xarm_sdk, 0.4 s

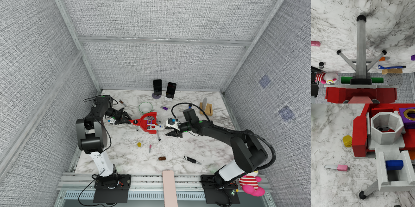R 268 -13 119, 1 85 -53, 100 -3 -3, 38. L 333 235 134, 0 -70 -71, 100 -2 1, 20. Camera -100 82 882, 62 -2 -79, 0 -100 2
right.set_servo_cartesian([267.7, -12.7, 118.6, -176.9, -57.9, 85.5])
right.set_gripper_position(331)
left.set_servo_cartesian([332.5, 235.0, 134.4, 179.0, 44.6, 88.3])
left.set_gripper_position(172)

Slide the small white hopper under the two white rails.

right.set_servo_cartesian([266.7, 11.5, 134.4, -181.0, -61.2, 89.9])
right.set_gripper_position(333)
left.set_servo_cartesian([332.4, 235.2, 134.5, 179.0, 44.5, 88.2])
left.set_gripper_position(0)
